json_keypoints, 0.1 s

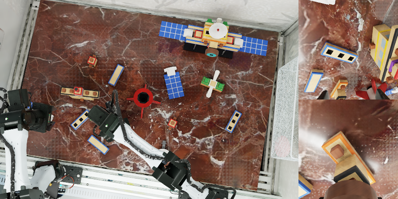R 202 72 78, 0 -1 -100, 46 -89 1, 51. L 219 324 160, 24 -26 -94, 97 0 25, 46. Camera 126 -62 1361, 17 3 -98, 15 -99 0
{"right": {"points": [202.4, 73.8, 197.9, 185.7, 103.8, 77.6, 218.4, 40.7, 78.3]}, "left": {"points": [190.2, 354.4, 272.1, 251.0, 323.5, 167.9, 186.8, 323.7, 151.5]}}

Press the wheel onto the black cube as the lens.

{"right": {"points": [207.0, 72.8, 198.1, 199.9, 85.4, 78.0, 213.7, 59.2, 78.1]}, "left": {"points": [190.3, 354.5, 272.0, 251.6, 323.5, 168.0, 186.2, 323.7, 151.3]}}
